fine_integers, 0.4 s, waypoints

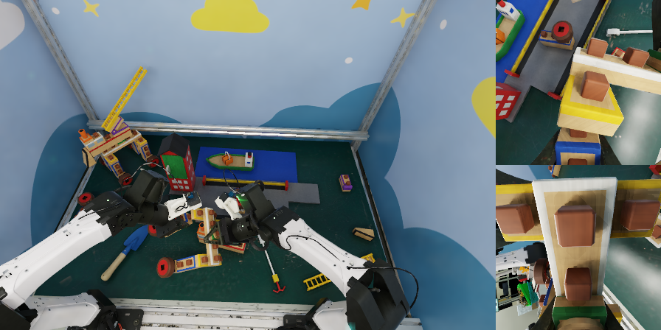R 187 8 179, -9 81 -58, 32 -53 -79, 31. L 242 96 185, 31 -48 -82, -91 -40 -11, 31. Camera -115 -76 901, 62 -1 -78, 3 -100 3
18681,832,17947,-21541,-4066,-880,3117,24219,9628,18515,23089,-15650,8020,3112

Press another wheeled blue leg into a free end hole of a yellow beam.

18697,847,17966,-21518,-4077,-897,0,24555,9350,19142,23164,-15553,8349,0
